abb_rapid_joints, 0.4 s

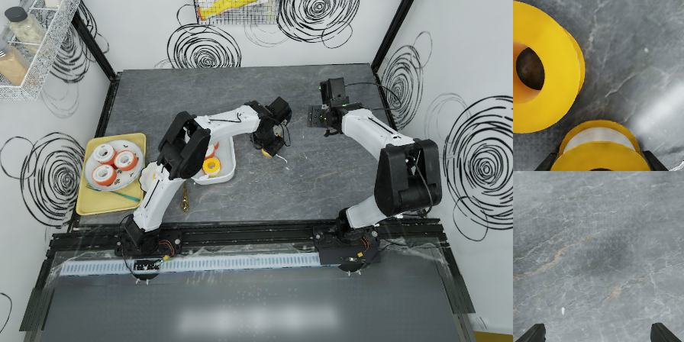R joints 10 82 53 -24 11 14, 373 -270 126, 61 -8 -79, -13 -99 0, 78. L joints -51 136 109 -49 -1 -7, 329 -87 16, 18 -16 -97, -68 -73 0, 57. Camera -191 -21 841, 46 -2 -89, -4 -100 0
T_ROB_R: MoveAbsJ [10.0,82.4,53.4,-24.1,11.2,14.4], vmax, fine, tool0;
T_ROB_R: g_MoveTo 77.6;
T_ROB_L: MoveAbsJ [-50.6,135.8,108.6,-49.4,-1.0,-6.9], vmax, fine, tool0;
T_ROB_L: g_MoveTo 56.9;

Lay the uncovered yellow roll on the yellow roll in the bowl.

T_ROB_R: g_MoveTo 77.7;
T_ROB_L: MoveAbsJ [-50.2,131.4,111.6,-57.5,-1.4,-7.9], vmax, fine, tool0;
T_ROB_L: g_MoveTo 16.2;
